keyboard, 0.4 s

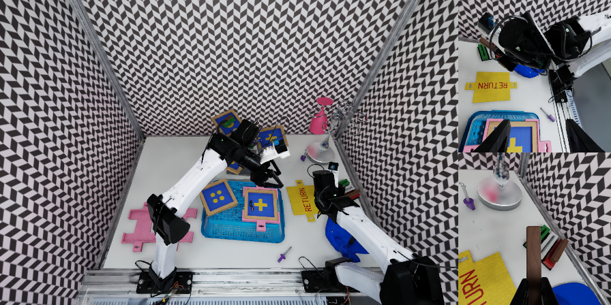R 414 748 424, 56 54 63, 82 -33 -46, 13. L 153 583 360, 82 51 -25, -10 -31 -95, 60. Camera 905, -1 78 63, 100 1 0

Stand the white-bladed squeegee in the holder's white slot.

R> d28 f20 w15 k1 e13 j10 x13
